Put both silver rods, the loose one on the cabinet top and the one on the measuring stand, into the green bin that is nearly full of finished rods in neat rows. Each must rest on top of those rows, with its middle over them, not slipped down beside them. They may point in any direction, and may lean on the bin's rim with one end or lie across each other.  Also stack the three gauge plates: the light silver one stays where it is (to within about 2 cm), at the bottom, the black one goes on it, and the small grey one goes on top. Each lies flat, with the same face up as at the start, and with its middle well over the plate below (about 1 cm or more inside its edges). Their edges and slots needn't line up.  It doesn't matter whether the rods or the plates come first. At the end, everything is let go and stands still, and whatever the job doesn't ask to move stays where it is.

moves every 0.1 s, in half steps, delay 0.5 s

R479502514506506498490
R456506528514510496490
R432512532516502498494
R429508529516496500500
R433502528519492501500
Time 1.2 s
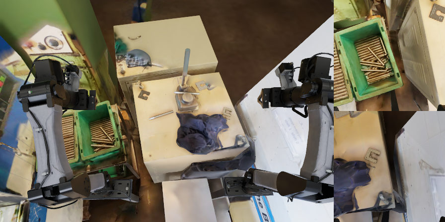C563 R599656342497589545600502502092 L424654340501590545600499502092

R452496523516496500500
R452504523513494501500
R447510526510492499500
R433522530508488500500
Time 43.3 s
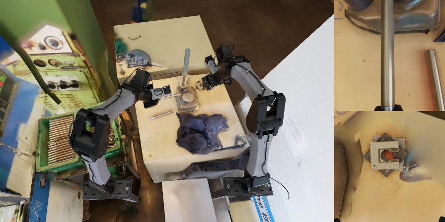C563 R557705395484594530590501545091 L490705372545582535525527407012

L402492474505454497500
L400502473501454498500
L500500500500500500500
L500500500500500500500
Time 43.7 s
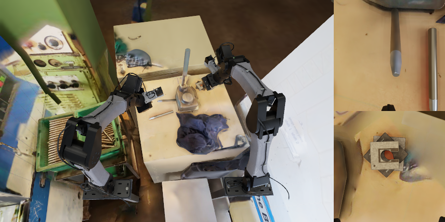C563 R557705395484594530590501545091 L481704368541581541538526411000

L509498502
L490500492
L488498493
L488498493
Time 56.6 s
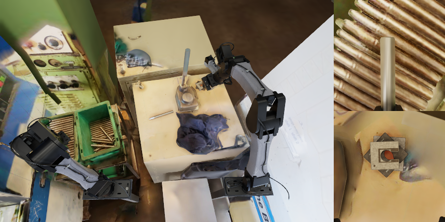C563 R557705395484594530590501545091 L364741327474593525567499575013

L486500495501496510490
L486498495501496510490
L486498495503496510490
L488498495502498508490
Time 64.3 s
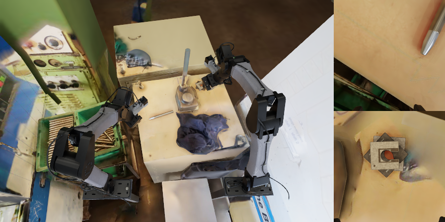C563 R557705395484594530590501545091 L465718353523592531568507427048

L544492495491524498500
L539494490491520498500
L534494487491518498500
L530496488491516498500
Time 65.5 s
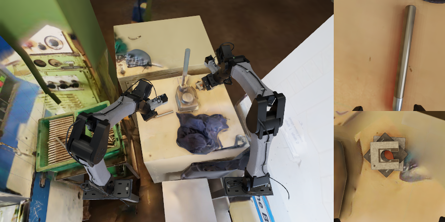C563 R557705395484594530590501545091 L485716359530592525546509411048

L510496485491510498500
L510496485491508498500
L510496485491508498500
L510496485491508498500
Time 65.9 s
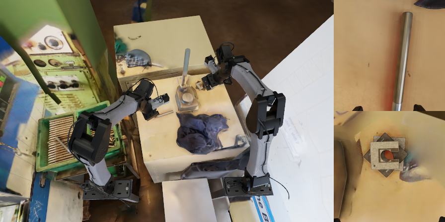C563 R557705395484594530590501545091 L487716360530592524544509411048

L510496485491508498500
L510496485491508498500
L510496485491508498500
L511498487493508498500
L507500488493506498500
L504502491
L500502494
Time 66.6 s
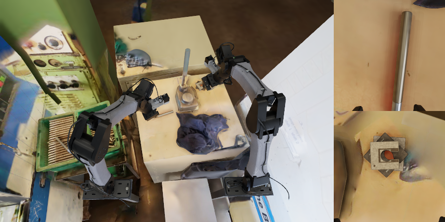C563 R557705395484594530590501545091 L487716360530592524544509410048

hold
hold
hold
L516518506496504501500
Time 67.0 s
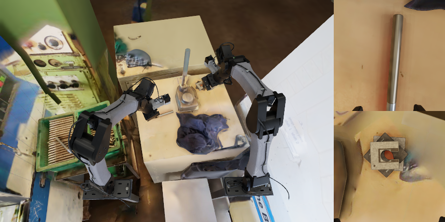C563 R557705395484594530590501545091 L488715358532593520541506409048

L533534516495510503500
L545550521493512504500
L548554516493512506500
L529546507495508503500
L515536502495504503500
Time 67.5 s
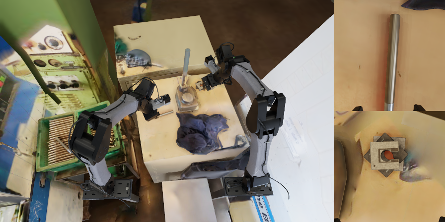C563 R557704395484594530590501545091 L488715358532593519541505409048

L499530498495500503500
L495530495495500505500
L488538487492500508500
L483548482488500511500
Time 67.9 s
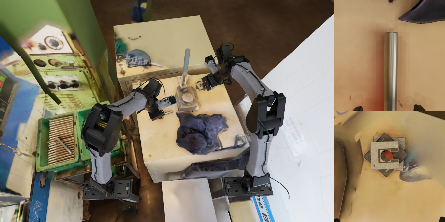C563 R557704395484594530590501545091 L495724360530594513535502406048

L482548480488500511460
L482548480488500511460
L480548478488498511472
L480546478488498511488
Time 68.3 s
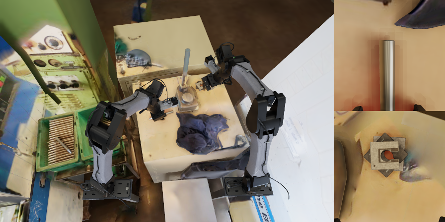C563 R557704395484594530590501545091 L496726361530595511534500406048

L480548478488498511488
L477548477488498511488
L485520483495498505490
L491490490502500501490
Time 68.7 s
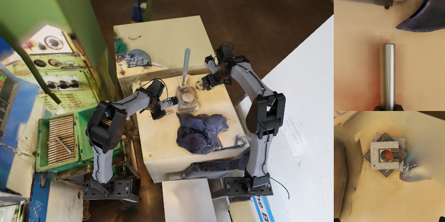C563 R557704395484594530590501545091 L497726361531595511534500406013

L489460490510500497490
L489432488515498494490
L477404500515486496490
L468382521514474498490
L450404544509466504490
L431428561504460507490
L419452563500458508490
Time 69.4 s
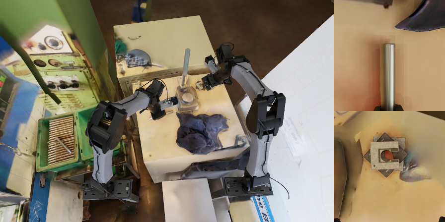C563 R557704395484594530590501545091 L496725360530595511534500406013

L414462560498458509490
L422468556496460507490
L424468555494462508490
L440476540495470505490
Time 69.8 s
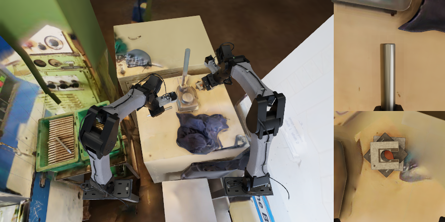C563 R557704395484594530590501545091 L494714362531594516539503408013

L438472541497470505490
L436472541497468505490
L427466554497464505490
L437472545499468504490
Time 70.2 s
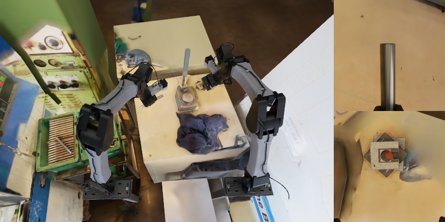C563 R557704395484594530590501545091 L483707373526594521555504416013

L432474539499466504490
L426476534499464504490
L419472544499460504490
L430476539501466504490
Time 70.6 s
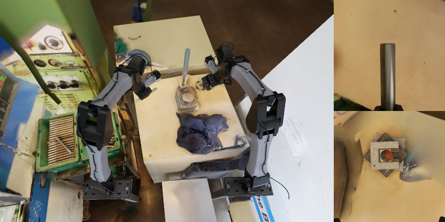C563 R557704395484594530590501545091 L476702380523595522564503423013

L424480532503464503490
L417486522503462503490
L410484526503458503490
L398474529511454503490
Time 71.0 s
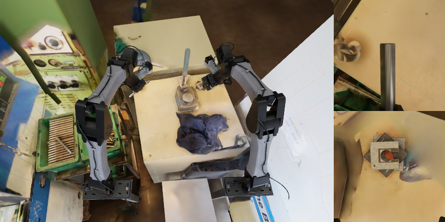C563 R557704395484594530590501545091 L468698387519595525574503432013

L396466529517454502490
L411468523519460503490
L412476511519462503490
L410478497519462503490
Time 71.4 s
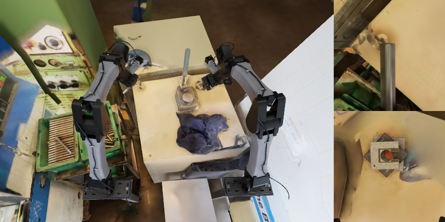C563 R557704395484594530590501545091 L458696391516595528582503443013

L402474490519460503490
L420460502524468504490
L422464502524470504490
L425474491522470505490
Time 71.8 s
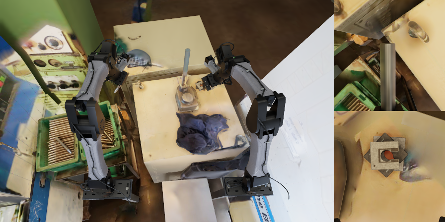C563 R557704395484594530590501545091 L444697393510595530591503459013

L416486479518468506490
L426478486518472506490
L423476489519470508490
L422478487520470507490
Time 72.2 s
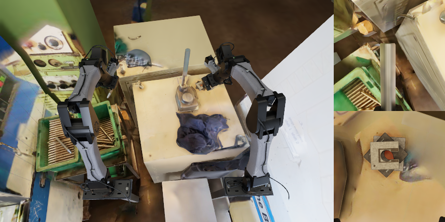C563 R557704395484594530590501545091 L433700390506595530596502472013

L413486477518466506490
L424480485517470508490
L422482487517470508490
L422484485517470508490
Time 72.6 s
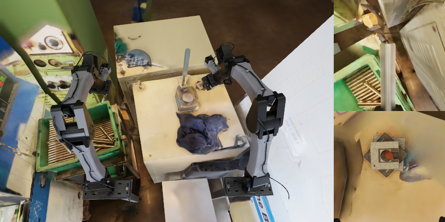C563 R557704395484594530590501545091 L424704384504596529598502483013

L412492473517468508490
L423484481517470508490
L423484481517470508490
L421484483517470510490
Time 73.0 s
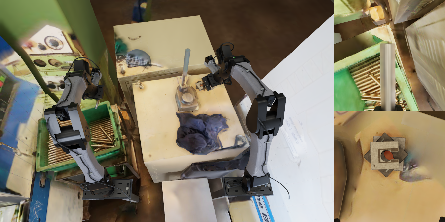C563 R557704395484594530590501545091 L414708379501596529600501494013

L413492475515468510490
L424488479515472510490
L424490479513472511490
L424496479513472509490
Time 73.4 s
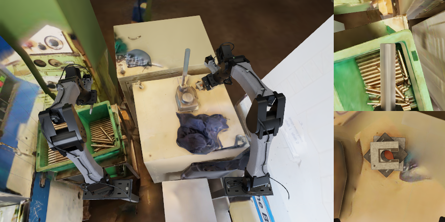C563 R557704395484594530590501545091 L404713374498596527600500506013

L414502473511468510490
L426500478511472510490
L425506476508470508490
L423512473508470508490
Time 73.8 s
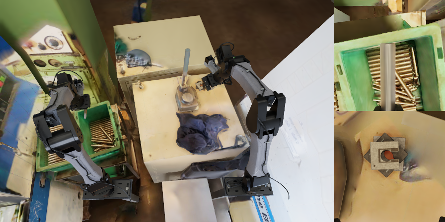C563 R557704395484594530590501545091 L395716369495596527599500517013

L412522465506466509490
L426522470504472507490
L426528470503472505490
L425530468503470505490
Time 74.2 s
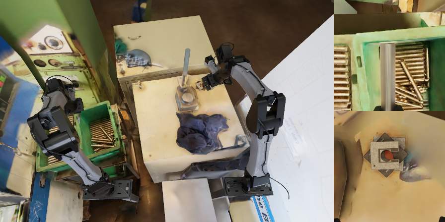C563 R557704395484594530590501545091 L386719364492596527596500528013

L414532463504466507490
L426524470504470507490
L430534471504470507490
L433544472502468508490
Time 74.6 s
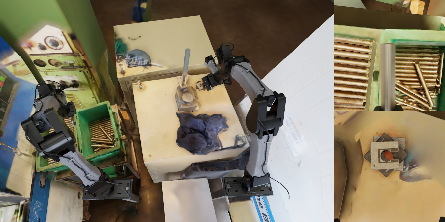C563 R557704395484594530590501545091 L376721359489596527592500539013

L428552469502464508490
L437542471502468508490
L453540479502474508490
L468538490503480510490
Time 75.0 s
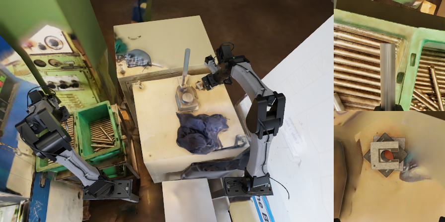C563 R557704395484594530590501545091 L367725354486596525587499549013

L476542494503484510490
L479544491502486508490
L479536491502486508490
L478526493503486510490
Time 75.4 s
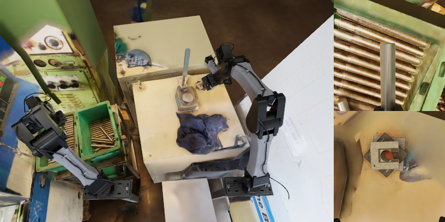C563 R557704395484594530590501545091 L360732351485596523581499559013

L478522493503486510490
L477522492503486510490
L479524489500488508490
L480526487500488508490
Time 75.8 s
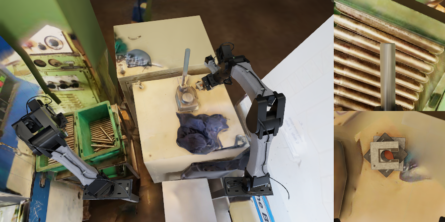C563 R557704395484594530590501545091 L359738350485596523579498561013

L480518487500488508490
L480512487500488508490
L480506489500488508490
L480506489500488508490
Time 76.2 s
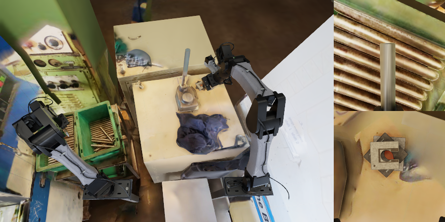C563 R557704395484594530590501545091 L359741351484596523578498563013

L480506489500488508490
L480506487500488508490
L480506487500490508490
L482506486500490508490
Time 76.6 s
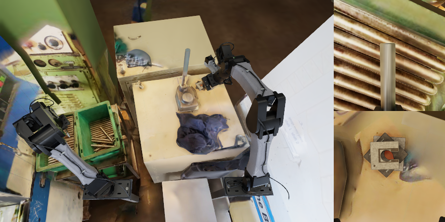C563 R557704395484594530590501545091 L359743351484596523578498563013

L482506486500490508490
L482506486500490508490
L482506486500490508490
L482506486500490508490
L482504488500490506490
L483500492500492506490
L484502494500492506490
L484502494500492506490
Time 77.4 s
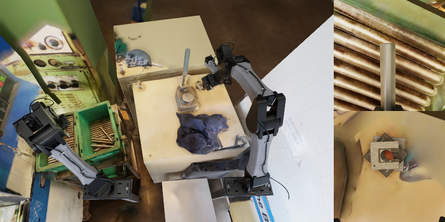C563 R557704395484594530590501545091 L358743351483596523577498563013

L486500493500492506490
L486500493502492506490
L486500493502492506490
L486500493502494506490
L486502493500494506490
L488502493500494506490
L488502493500494506490
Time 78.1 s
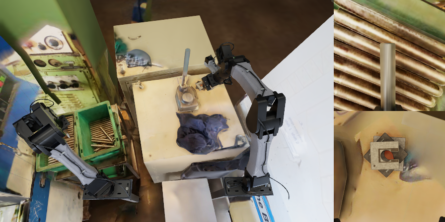C563 R557704395484594530590501545091 L358744350482596523576499564013

L488502493500494506490
L488502493499494504490
L488502493501494504490
L490502492501494504490
L490502494501494504490
L492502494501494504490
L490500494501494504490
L490500494501494504490
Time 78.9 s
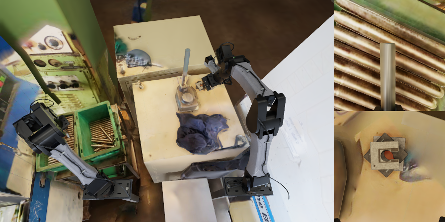C563 R557704395484594530590501545091 L357744350481596523576499565013

L490500494
L490500494
L492506494499496502490
L494512491496496501490
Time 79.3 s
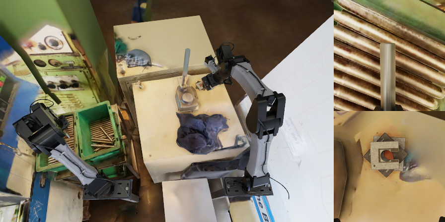C563 R557704395484594530590501545091 L357744350481596523576499565013

L495518489
L497520488496496499490
L497516488
L498518486496496499490
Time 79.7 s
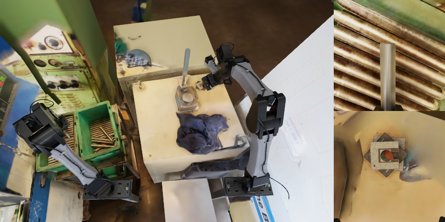C563 R557704395484594530590501545091 L357744350481595523576499565013

L498518486496496499519
L498516486495496497519
L497480488496496499515
L492440492498496501500
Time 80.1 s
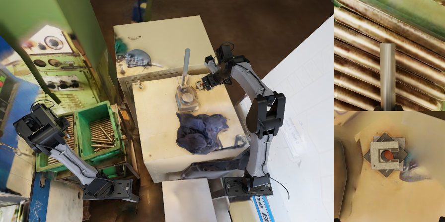C563 R557704395484594530590501545091 L357745350481596522576500565013

L488420495504496507500
L482400501513496517500
L484382500521496524500
L495384487521496524500
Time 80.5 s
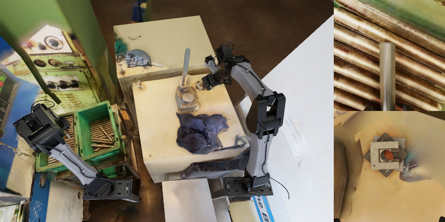C563 R557704395484594530590501545091 L357746350481596523576499565030

L503388479518496520540
L506390476517496518540
L500416484512498515540
L499446488509498510523
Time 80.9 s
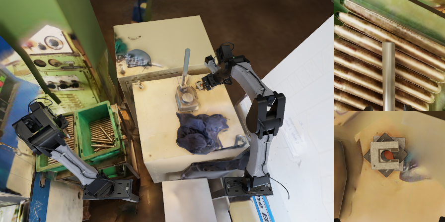C563 R557704395484594530590501545091 L357739350479595524576500565030

L497476490503498505513
L499488488
L497486490
L496484493
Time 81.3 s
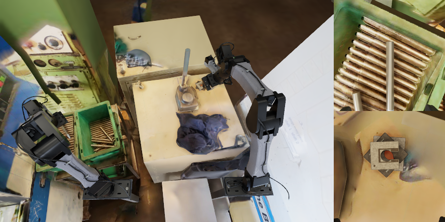C563 R557704395484594530590501545091 L359724347471590532575500566074

L496484493
L496484493
L496484493
L496484493
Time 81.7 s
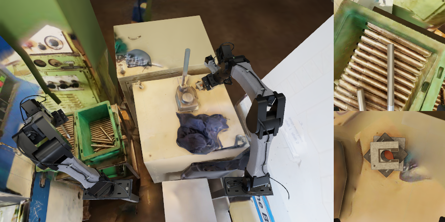C563 R557704395484594530590501545091 L359721347470589534575501566091

L498484492
L497484497
L498486499
L498492499
L498492499
L498492499
L498492501
L498492499
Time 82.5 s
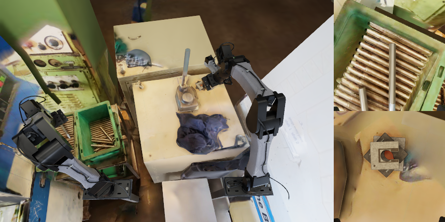C563 R557704395484594530590501545091 L359720346469589534575501566091

L498492499
L498492501
L498492501
L498492501
L498492501
L498492501
L498492501
L498494499
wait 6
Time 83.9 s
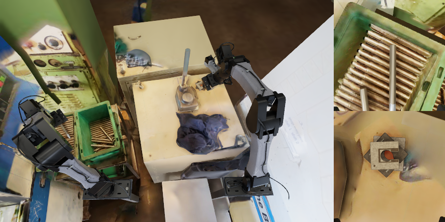C563 R557704395484594530590501545091 L358719346468588534575501567091

hold
hold
hold
hold
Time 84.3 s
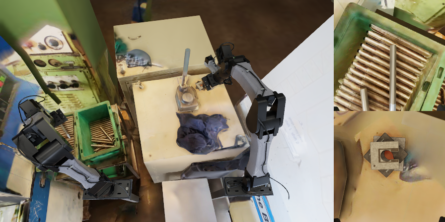C563 R557704395484594530590501545091 L358719346468588534575501567091

hold
hold
hold
hold
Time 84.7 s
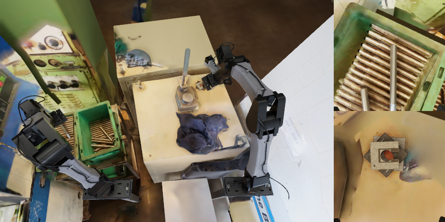C563 R557704395484594530590501545091 L358719346468588534574501567091

done
